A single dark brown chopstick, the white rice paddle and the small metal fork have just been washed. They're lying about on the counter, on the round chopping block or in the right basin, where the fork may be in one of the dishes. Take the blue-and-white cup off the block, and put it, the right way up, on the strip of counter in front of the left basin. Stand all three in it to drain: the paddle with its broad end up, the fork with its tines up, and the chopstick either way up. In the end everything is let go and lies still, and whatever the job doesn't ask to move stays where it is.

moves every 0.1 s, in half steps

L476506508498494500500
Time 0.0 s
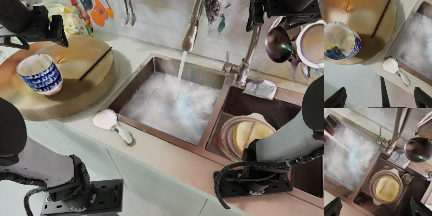C549 R564564369495588547600503505093 L427565357499589546600498505093

L453514517496488498500
L432520527494484498500
L420520534496482498500
L424510536498484500500
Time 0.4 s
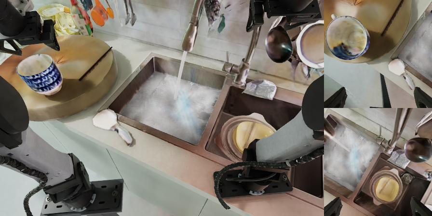C549 R564564369495588547600503505093 L418570360497592540599497514093

L424506536500484500500
L422506536500484500500
L424510532500484500500
L424518532498484500488
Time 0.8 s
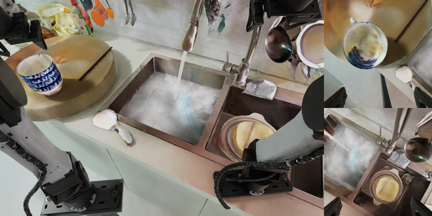C549 R564564369495588547600503505093 L404574366493593537597497525091

L424522530498482500488
L424522530498482500494
L430526525498482500482
L439524522498482502482
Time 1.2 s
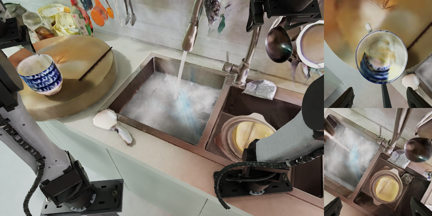C549 R564564369495588547600503505093 L394580370492594533594496533069

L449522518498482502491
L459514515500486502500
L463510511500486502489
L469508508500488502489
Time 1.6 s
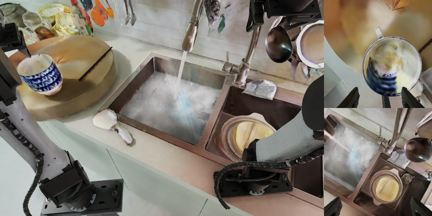C549 R564564369495588547600503505093 L389585372491595531592496538057

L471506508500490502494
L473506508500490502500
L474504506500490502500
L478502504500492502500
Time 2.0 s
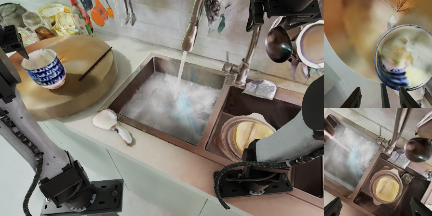C549 R564564369495588547600503505093 L387587373490595530591496541054

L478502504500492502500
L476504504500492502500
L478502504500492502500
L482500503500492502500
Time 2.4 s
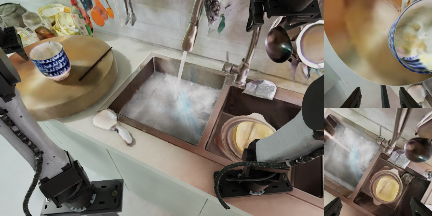C549 R564564369495588547600503505093 L385588374490595530591497542054

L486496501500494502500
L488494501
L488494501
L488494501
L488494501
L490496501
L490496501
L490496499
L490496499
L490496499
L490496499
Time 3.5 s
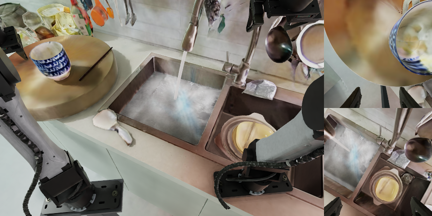C549 R564564369495588547600503505093 L385588374489595530590497543054

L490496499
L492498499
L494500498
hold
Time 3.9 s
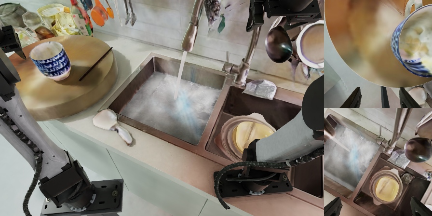C549 R564564369495588547600503505093 L384587374488595530590498544054

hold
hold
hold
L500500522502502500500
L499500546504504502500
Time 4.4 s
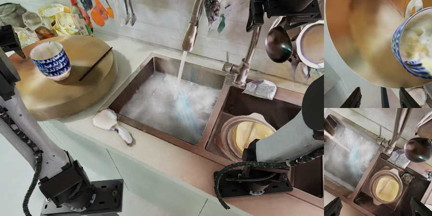C549 R564564369495588547600503505093 L383587375488594530590498544054

L501502574506508502500
L504504588506510504500
L510504587508512503500
L511520567506510502500
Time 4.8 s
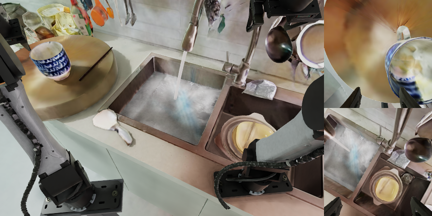C549 R564564369495588547600503505093 L382588388487593534591498541054

L507532548504506502500
L505534536504504502500
L506538526
L507542518
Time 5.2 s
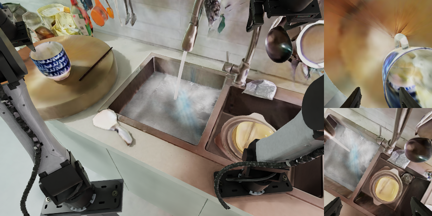C549 R564564369495588547600503505093 L381593392487593535592498540054

L509538513
L509524513
L507514514506504502500
L509512511506504502500
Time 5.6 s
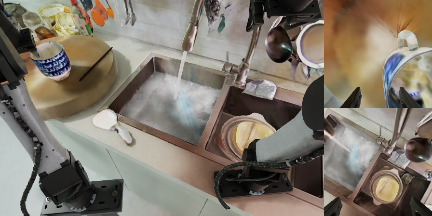C549 R564564369495588547600503505093 L381598392488593534592497540054

L511512509504504502500
L511508507
L511502507504504502500
L511500507506504502500
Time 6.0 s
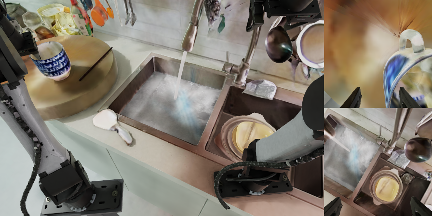C549 R564564369495588547600503505093 L381601393488593534592497540054

L512498505504504502500
L512496505
L512490505504504502460
L512490505504504502460
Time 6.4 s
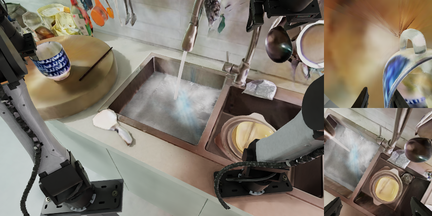C549 R564564369495588547600503505093 L381602393488593534592497540024

L512490505504504502465
L510490503504502502485
L512490501504502502492
L512490503504502502492
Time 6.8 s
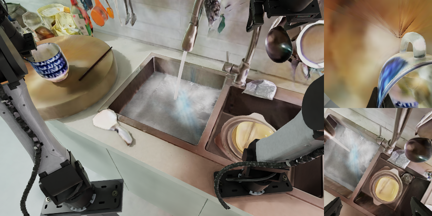C549 R564564369495588547600503505093 L381602393487593534592498540008

L512490503504502502492
L512490503
L512490503
L512490503
L512490503
L512490503
L512490503
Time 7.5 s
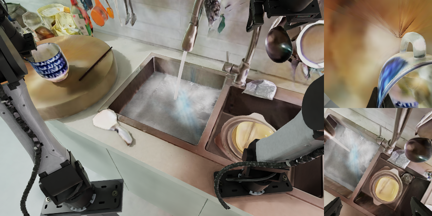C549 R564564369495588547600503505093 L381602393487593535592498540008

L512490503
L512490503
L512490503
L510492503
L510492503
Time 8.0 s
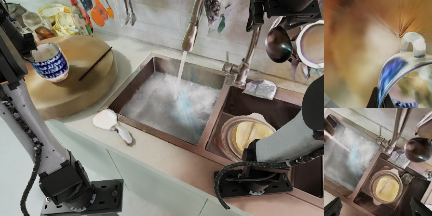C549 R564564369495588547600503505093 L381602393486593535592499540008

L510492503
L510492503
L508492503
L508492503
L508492503
L510492503
L510492503
L508492503
L508492503
L508492503
L508492503
L508492503
L508492503
L508492503
L506492504
L506492502
L504492502
L508472499504506498492
L512454499504510498492
L520426495506516498492
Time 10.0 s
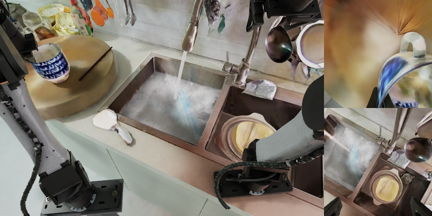C549 R564564369495588547600503505093 L383601391488594533592499539008

L524398496510522499492
L518404505514522501492
L541424491514524501492
L562444473512526499492
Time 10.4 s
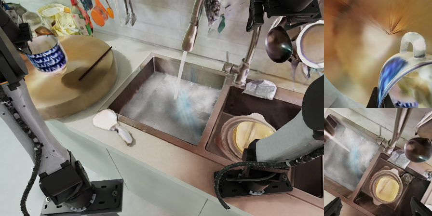C549 R564564369495588547600503505093 L385592390490593535595499532008

L578448464510528499492
R504516496498504500493 L584450466514530499492
R507532489496510500493 L582458472518528501492
R511542485494514500500 L582470470518528499492
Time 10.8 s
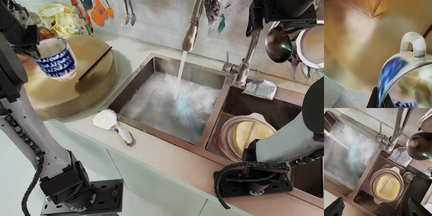C549 R564569368495590544600504503087 L399590381495594535598497520008

R509524489500512500500 L557472488518522501492
R513530489500516500487 L556470494520522501492
R517544485498522500487 L558472494520522501492
R522564476494526500493 L573476483518524501492
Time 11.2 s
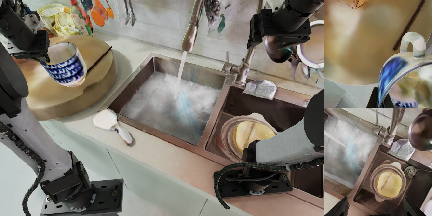C549 R565575365497591541600504498075 L407590376498593536599497513008

R521544484498522500500 L557474490518520499492
R521542488498522500487 L559474490518520499492
R523544488500524500487 L561478488518522499492
R525562480496528500494 L573486479516524499492
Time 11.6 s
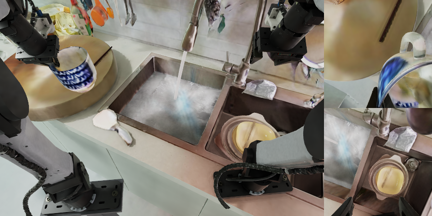C549 R568587361501593536599505486062 L418590369502593538600497503008

R519544485498522498500 L559482488514520499492
R519542489498522498487 L557482490516520497492
R521548490498524498487 L561486488514520497492
R525566482494528498493 L577492476512524497492
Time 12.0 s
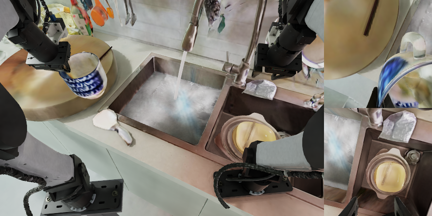C549 R570597358504595531597504475050 L428591364505592539600498493008

R521546486496522498500 L561488486512520497492
R521544490500520498485 L557488486512518495492
R522548492500520498485 L559494484510516495492
R523566484496524498492 L570500475508520495492
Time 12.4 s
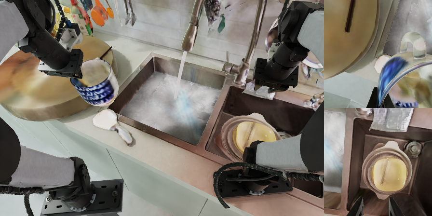C549 R573607355506596526594503466035 L439592358510592538598497481008

R517548491498518498500 L557494486508516495492
R518548495500518498495 L553494484508514495492
R520554499502516496495 L557500482508512495492
R522570492498518498500 L570506473506516498492
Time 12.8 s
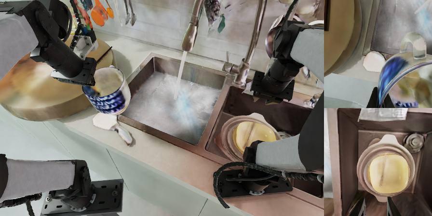C549 R574618352508597523591503459031 L449595353514592537596497471008

R518550497498514498500 L555498484506512496492
R516550505500512496500 L551498488506510496492
R515558509502510496500 L553504484506510496492
R514576503500510496500 L568510475504516498492
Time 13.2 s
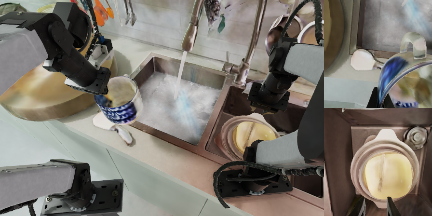C549 R576628351508598520589502455031 L458598347518592534592497461008

R514556505502508498500 L555502484506512496492
R515544513506506496500 L551498490506508496492
R515540519508504495500 L555502488506508496492
R511554513 L571508481506514496492
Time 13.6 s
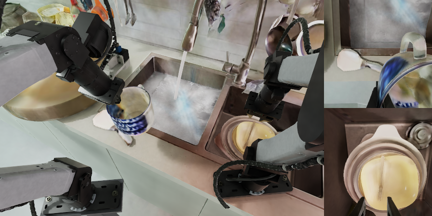C549 R576637351509598520588502453031 L468601341520593530587497452008

R511542509 L557502488506510494492
R511532511 L556504492506506494492
R513526515506502496500 L560506492506508494492
R511532509 L575512485506512494492
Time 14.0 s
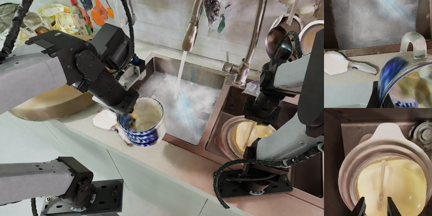C549 R577643352509597521588502453031 L476604335523594527582496443008

R508526503 L560506492506508494492
R508518503 L540522505506500494492
R508510505 L527532516508496493492
R506512502 L525540518508498493492
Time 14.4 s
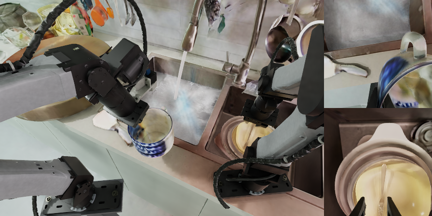C549 R577646353510597522588502452031 L481610331523594524580496440008

R504510498 L525524518507498491492
R504508496 L528514522509498489492
R504504496 L526508526509498489492
R504504494 L524510524509498491492
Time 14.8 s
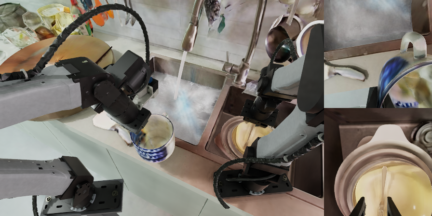C549 R578647353510597523588502452031 L482616331523594524580496440008

R503504492 L520504523507498491492
R503504492 L520502521507498491492
R503504492 L520502521507498491492
R503504492 L518502521507498491492
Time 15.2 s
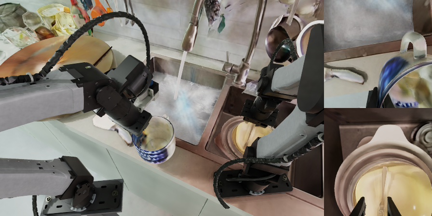C549 R578647354510597523588502452031 L482618331524594525580496440008

R503504492 L517502519506500494492
R501504492 L517502519506500494492
R502504494 L518500521506500494492
R500502494 L517498519506500494492
